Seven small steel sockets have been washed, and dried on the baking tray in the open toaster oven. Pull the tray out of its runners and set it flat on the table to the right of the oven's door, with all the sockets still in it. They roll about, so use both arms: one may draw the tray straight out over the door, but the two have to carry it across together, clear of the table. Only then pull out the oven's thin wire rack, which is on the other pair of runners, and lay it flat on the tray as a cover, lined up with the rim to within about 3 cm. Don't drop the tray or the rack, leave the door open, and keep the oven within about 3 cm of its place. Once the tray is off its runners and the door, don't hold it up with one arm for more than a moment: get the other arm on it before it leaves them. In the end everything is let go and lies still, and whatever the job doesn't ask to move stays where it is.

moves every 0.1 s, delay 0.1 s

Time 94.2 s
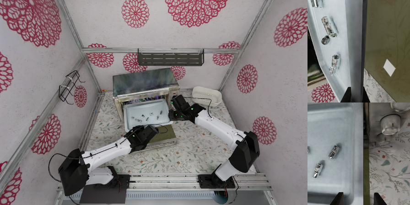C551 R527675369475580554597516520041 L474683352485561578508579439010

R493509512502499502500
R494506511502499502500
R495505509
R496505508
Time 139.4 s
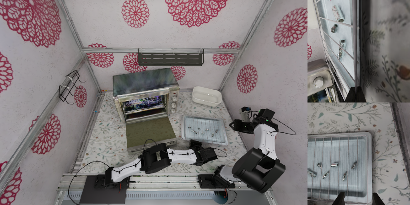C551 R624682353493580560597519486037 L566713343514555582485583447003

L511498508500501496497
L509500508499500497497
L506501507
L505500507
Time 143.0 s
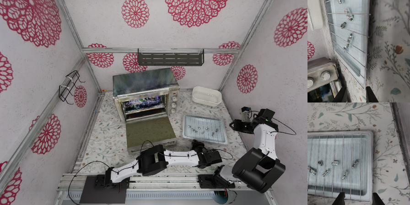C551 R624682353493580560597519486037 L565703336514558580485582444026

L498478496502500497500
L498478496502500497500
L498480497502499497500
L497486498
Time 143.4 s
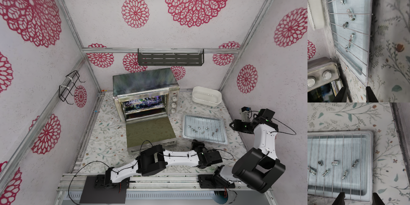C551 R624682353493580560597519486037 L565702336514558580486582444026

L497495500
L498502501
L498504501
L499504500
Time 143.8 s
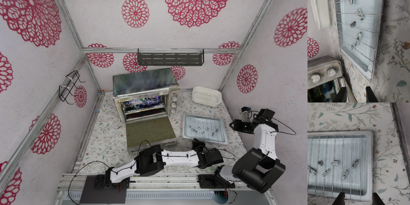C551 R624682353493580560597519486037 L565697335515556582488583445026

L500504500
L500504500
L500504501
L500504500
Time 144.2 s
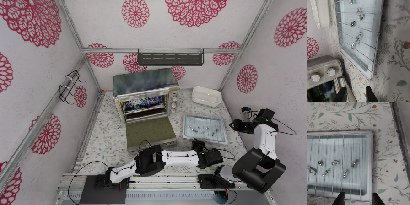C551 R624682353493580560597519486037 L565697335515556582488583445026

L500503500
L500503500
L500503500
L500503500
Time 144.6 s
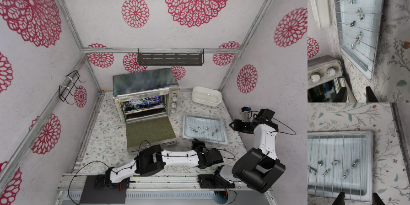C551 R624682353493580560597519486037 L565697335515556582488583445026

L500503500
L500503500
L500503500
L500503500
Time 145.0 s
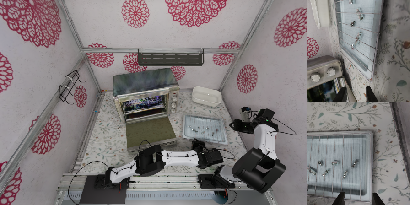C551 R624682353493580560597519486037 L565697335515556582488583445026

L500503500
L500503500
L500503500
L500503500
L500503500
L500502500
L500502500
done
